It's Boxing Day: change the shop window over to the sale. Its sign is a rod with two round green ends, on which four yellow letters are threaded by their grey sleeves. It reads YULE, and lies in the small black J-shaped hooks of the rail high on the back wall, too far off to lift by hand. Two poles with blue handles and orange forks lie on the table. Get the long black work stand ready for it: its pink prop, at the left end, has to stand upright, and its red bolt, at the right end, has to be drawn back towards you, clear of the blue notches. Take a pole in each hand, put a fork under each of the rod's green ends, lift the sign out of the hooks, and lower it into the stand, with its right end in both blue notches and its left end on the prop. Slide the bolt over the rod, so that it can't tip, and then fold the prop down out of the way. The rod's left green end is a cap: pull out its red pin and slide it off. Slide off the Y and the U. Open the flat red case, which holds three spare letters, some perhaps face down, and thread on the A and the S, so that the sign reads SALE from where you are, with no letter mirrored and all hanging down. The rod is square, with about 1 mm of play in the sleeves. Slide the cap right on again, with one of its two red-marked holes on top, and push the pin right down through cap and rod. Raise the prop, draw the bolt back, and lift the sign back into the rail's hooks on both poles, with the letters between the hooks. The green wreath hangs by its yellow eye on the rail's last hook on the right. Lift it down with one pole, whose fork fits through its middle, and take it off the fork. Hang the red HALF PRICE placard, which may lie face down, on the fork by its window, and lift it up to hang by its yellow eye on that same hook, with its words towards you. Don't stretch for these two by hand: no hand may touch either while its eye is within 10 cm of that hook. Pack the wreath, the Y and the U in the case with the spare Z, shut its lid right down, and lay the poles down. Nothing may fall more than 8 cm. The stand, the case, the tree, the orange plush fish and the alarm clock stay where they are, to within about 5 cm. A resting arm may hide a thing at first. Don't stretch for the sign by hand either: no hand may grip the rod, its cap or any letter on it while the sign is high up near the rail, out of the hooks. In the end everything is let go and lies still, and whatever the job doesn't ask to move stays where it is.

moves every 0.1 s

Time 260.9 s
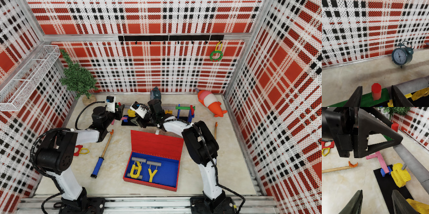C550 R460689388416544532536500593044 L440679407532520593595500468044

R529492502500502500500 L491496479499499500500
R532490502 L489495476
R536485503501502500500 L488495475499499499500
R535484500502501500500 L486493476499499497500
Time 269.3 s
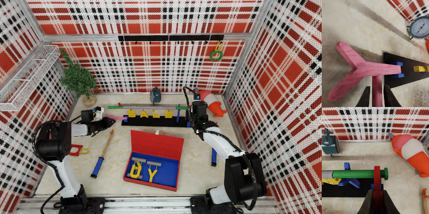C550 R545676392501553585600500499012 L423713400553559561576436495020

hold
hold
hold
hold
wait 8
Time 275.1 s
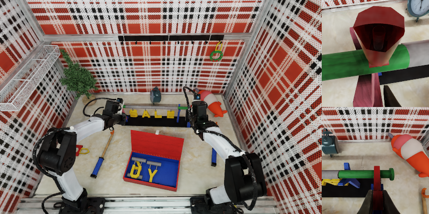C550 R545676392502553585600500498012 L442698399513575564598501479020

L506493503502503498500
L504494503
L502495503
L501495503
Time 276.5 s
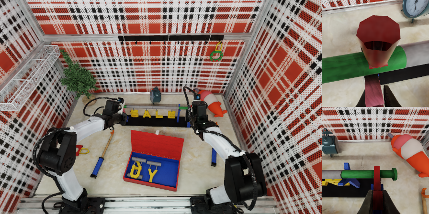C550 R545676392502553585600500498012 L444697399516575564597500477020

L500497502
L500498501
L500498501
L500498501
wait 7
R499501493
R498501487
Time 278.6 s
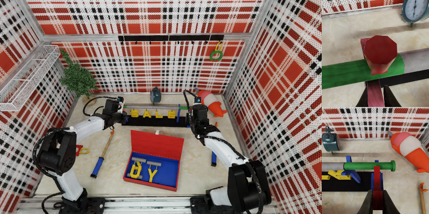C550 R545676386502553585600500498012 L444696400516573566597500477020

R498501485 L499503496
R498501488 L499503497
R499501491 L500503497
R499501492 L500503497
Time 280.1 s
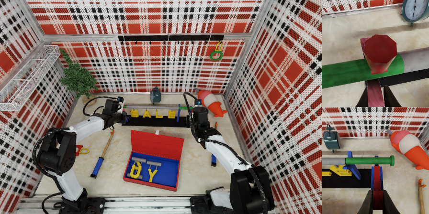C550 R545676383502553585600500498017 L444696400517573566597499476027

R500501499499500500533 L499503498499500500532
R499500500500500500522 L496503500499498501518
R498501502 L489504502499496503500
R497501502 L489504502500496503500
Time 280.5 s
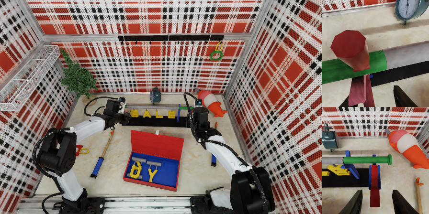C550 R546676382503553585600499497044 L447696398520574564596498473052

R497501502 L491503503500497502500
R496493489 L490491493500497502500
R496486477 L489481482500497502500
R500483464499500501500 L488470473
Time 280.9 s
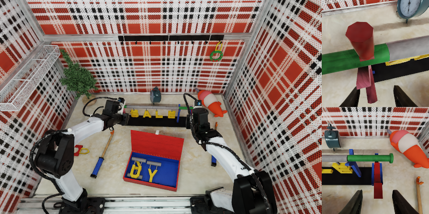C550 R544673379502552585600499498044 L445693396518574564597499475052

R507484458 L489464469501499500500
R509495466496502500500 L493475476
R516517473493504500500 L495485476500502499500
R522533479491505500500 L497492476501505497500
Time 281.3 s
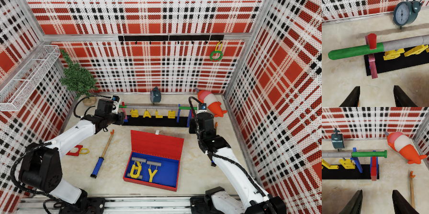C550 R547669369502552586600500497044 L442682388518571568597499475052

R528541478490507500500 L499490473502508496500
R531537479492507501500 L502483474505511494500
R528531481494506502500 L504478478508513492500
R527530482495505502500 L506480479508514492500
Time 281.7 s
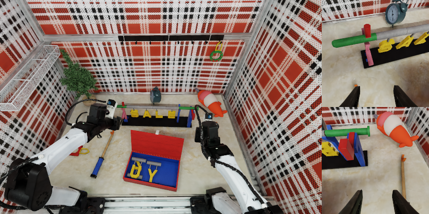C550 R557681362510559580599499488044 L441678379527567569594495468052

R525530483495504502500 L508481480509515492500
R525530483495503502500 L510479480510516492500
R524527485496503501500 L510478479510516491500
R523526486497502501500 L510477479511516491500
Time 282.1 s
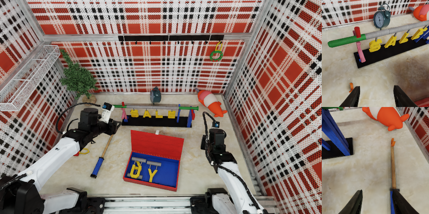C550 R565691355515565575598500481044 L442673372539561569590491457052

R523526486497502501500 L510476479511516491500
R523526486498501501500 L511477479511516492500
R522525487498501501500 L511474475512518490500
R521524489498500501500 L512471470513521489500
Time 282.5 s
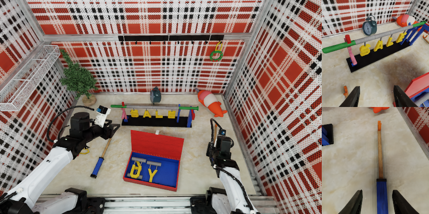C550 R574702349519570569597500474044 L443666365552550569583488446052

R512513495 L512469466514522488500
R504504501502497500500 L514467464515524488500
R498498505503496500500 L515468462515525488500
R497498505502497500500 L515468461515525488500
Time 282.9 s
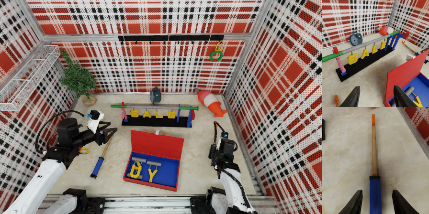C550 R578705347520571568596500473044 L444656353571532563569487429052

R498499504502497500500 L514468460515525488500
R498499503 L514468459515525488500
R499500502 L513468458515525488500
L512469460514524489500
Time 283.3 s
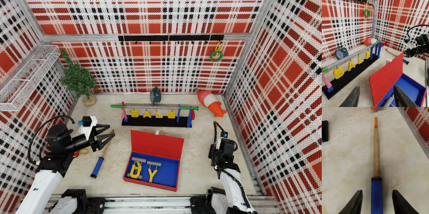C550 R577705348518569570597500475044 L447647341585515551553492415052

L509476469510519491500
L508479473508517492500
L506482476506515493500
L505484478505513493500
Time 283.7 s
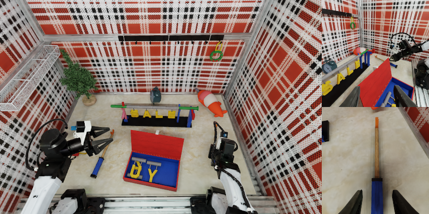C550 R577705348518569570597500475044 L448641333592503539539497408052

L503484481506511494500
L503488486504509496500
L502490489503508497500
L501491490503507497500
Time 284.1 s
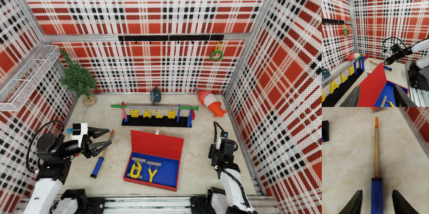C550 R577705348518569570597500475044 L449638329595498533533499405052

L501493490503506497500
L501493491502505497500
L501491490503505497500
L500492491503505498500
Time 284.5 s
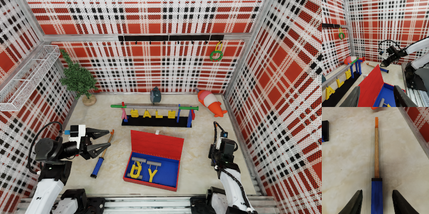C550 R577705348518569570597500475044 L449636326596493527527501404052

L500495494502504499500
L500497497
hold
hold
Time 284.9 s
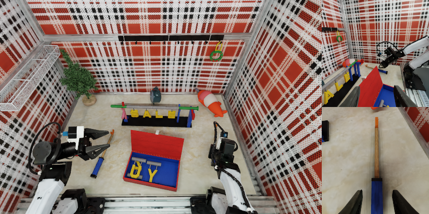C550 R577705348518569570597500475044 L450634324597492525525504403052

L499502502
L499502502
L499502503
L499502502
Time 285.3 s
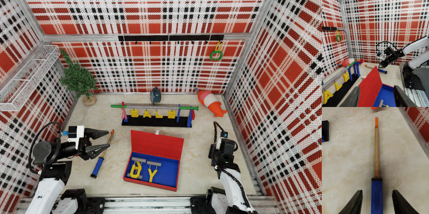C550 R577705348518569570597500475044 L449635324597492524524503403052

hold
hold
hold
hold
R501511500
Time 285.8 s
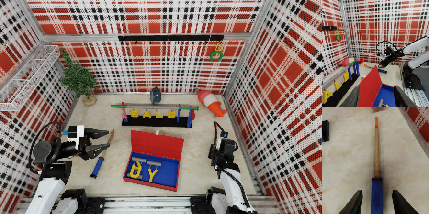C550 R577705348518569570597500475044 L449635325597493524524503403052

R501520501
R501518501
R502512505
R503505508505500498500
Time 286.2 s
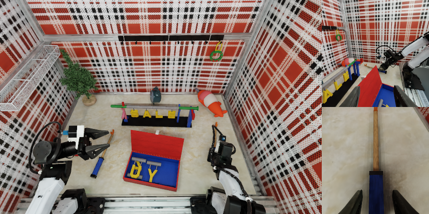C550 R577713346517573566597500475044 L449635325597493524524503403052

R503505509505500498500
R502505508504500499500
R501502508504500499500
R501500508505500499500
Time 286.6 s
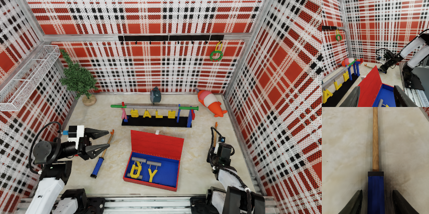C550 R577717346517572567597500475044 L449635325597493524524503403052

R501501507504499499500
R500503506504499499500
R501504505503499499500
R501500505504500499500
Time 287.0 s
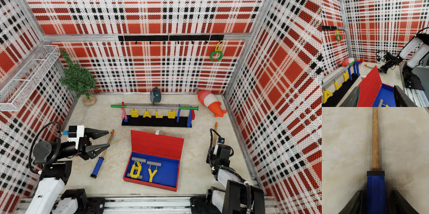C550 R577720346518572567597500474044 L449635325597493524524503403052

R501497506504500499500
R501495506503500499500
R500496504
R500496503
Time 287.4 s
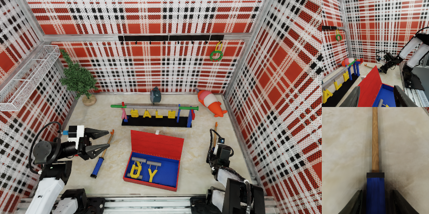C550 R577719347518571568597500474044 L449635325597493524524503403052

R500496504
R500496504
R500496504
R500497503
R500497503
R500497502
R500498502
R500498502
R500498502
R500498502
R500498502
R500498501
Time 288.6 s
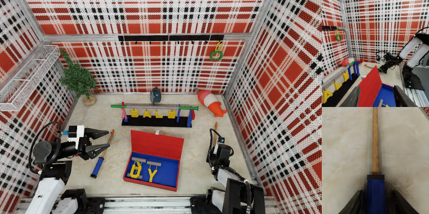C550 R578719348518570569597500474044 L449635325597493524524503403052

hold
hold
R500500500500500500460
R500500500500500500460
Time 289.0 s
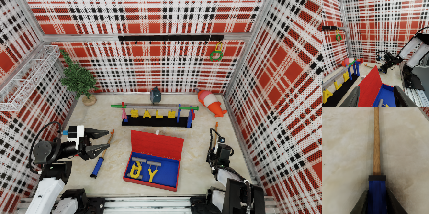C550 R578719348518570569597500474025 L449635325597493524524503403052

R500500500500500500475
R500500500500499500477
R500500500500499500477
R500500500500499500477
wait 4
R499483500
R499466501
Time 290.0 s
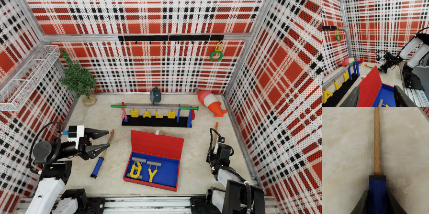C550 R578716348518570569597500475024 L449635325597493524524503403052

R501450514504498499490
R502449524505497499490
R502461531504495500490
R502466537505493500490
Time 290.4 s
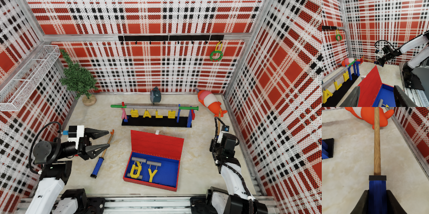C550 R579698358518562577597500478024 L449635325597493524524503403052

R502463544509492499490
R504456549512492498490
R505449553516493497490
R507444556517493497490
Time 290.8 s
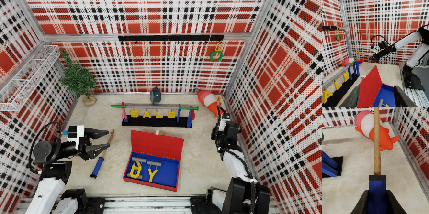C550 R580688370513557582599501484024 L449635325597493524524503403052

R507443557518492497490
R507443557518492497490
R505446556517492497490
R502449556516493497490
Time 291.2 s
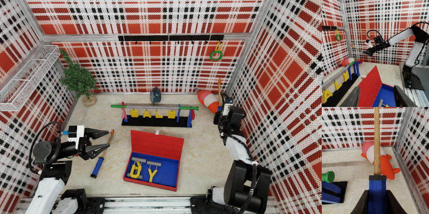C550 R582671389507542590600500492024 L449635325597493524524503403052

R501460552513495497490
R499471545509496498490
R498481536506497499490
R496486529504498499490
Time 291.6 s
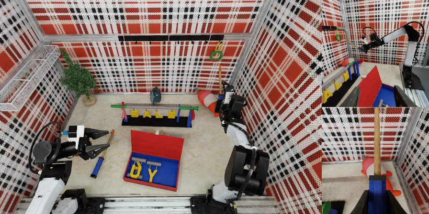C550 R584663402506535593600499494024 L449635325597493524524503403052

R496489524503498499490
R496491520
R497494517
R497497515
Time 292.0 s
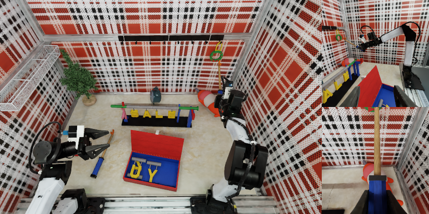C550 R584660408504533594600499496024 L449635325597493524524503403052

R497499513
R498500513
R499500513
R499499512
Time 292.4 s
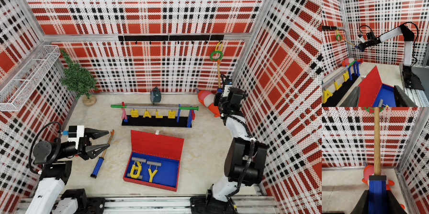C550 R583660411504533594600499496024 L449635325597493524524503403052

R498500509
R498500506
R498501505
R499501505
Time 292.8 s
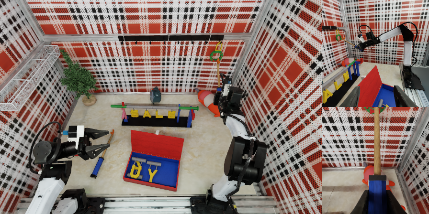C550 R583659412503533594600499497024 L449635325597493524524503403052

R499501505
R499501505
R499501504
R500500502
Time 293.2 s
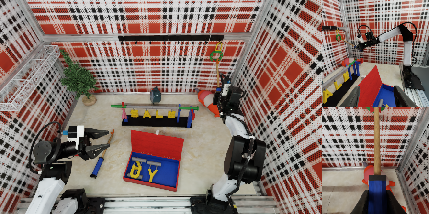C550 R583660413503534594600499497024 L449635325597493524524503403052

R501498501
R501497501
R500497501
R500498501
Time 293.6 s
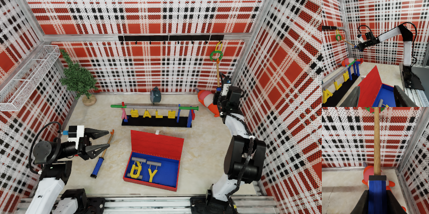C550 R583660413504534594600498496024 L449635325597493524524503403052

hold
hold
R499499508
R499500516
R498499520
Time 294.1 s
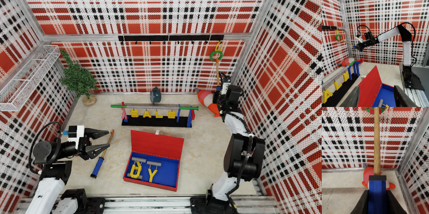C550 R583660416504533594600498497024 L449635325597493524524503403052

R499499519
R499498512
R500497509
R500498507
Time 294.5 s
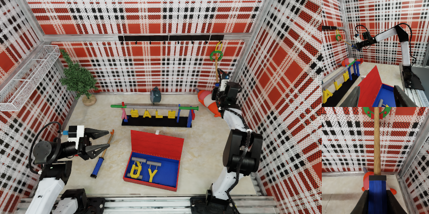C550 R582658421504531595600498497024 L449635325597493524524503403052

R500500507
R500502507497501502490
R500504506496501502490
R500504506496501502490
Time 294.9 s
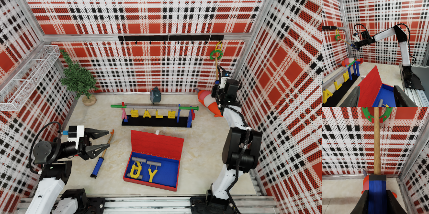C550 R583657424504531595600498496024 L449635325597493524524503403052

R500504504497501502490
R500505502497501501490
R500505500497500501490
R500505499
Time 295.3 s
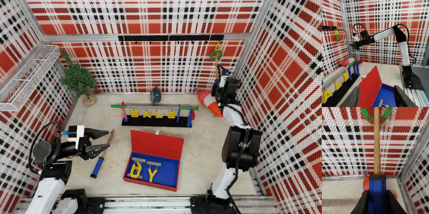C550 R583656425504531595600498496024 L449635325597493524524503403052

R500506498
R500506498
R500506498
R500505498
